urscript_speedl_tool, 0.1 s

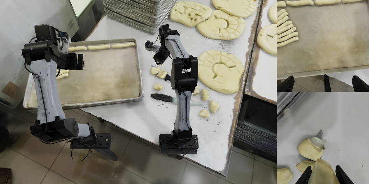R 116 834 640, -13 98 17, 59 -6 81, 41. L -303 609 452, 1 88 47, 100 -1 -1, 94. Camera 925, -1 89 46, 100 1 0

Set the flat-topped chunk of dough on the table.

speedl(in_tool([-0.049, 0.116, 0.150, -0.28, 0.04, -0.03]), a=5) # right
rq_move(150) # right
speedl(in_tool([0.000, 0.000, 0.000, 0.00, 0.00, 0.00]), a=5) # left
rq_move(0) # left
